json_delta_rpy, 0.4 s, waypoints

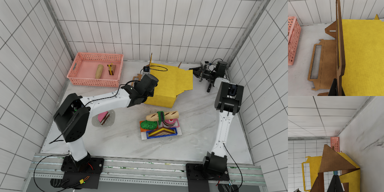R 608 -276 81, 44 89 -13, -5 -12 -99, 0. L 393 14 174, 82 -9 -57, -11 -99 0, 2. Camera -145 0 856, 56 3 -83, 5 -100 1

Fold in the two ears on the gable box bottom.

{"right": {"position": {"x": 9.4, "y": 10.5, "z": 30.0}, "rotation": {"roll": -7.9, "pitch": 3.0, "yaw": -7.3}}, "left": {"position": {"x": -0.9, "y": -0.2, "z": -0.1}, "rotation": {"roll": 0.2, "pitch": -0.1, "yaw": 0.4}, "grip": 0.00}}
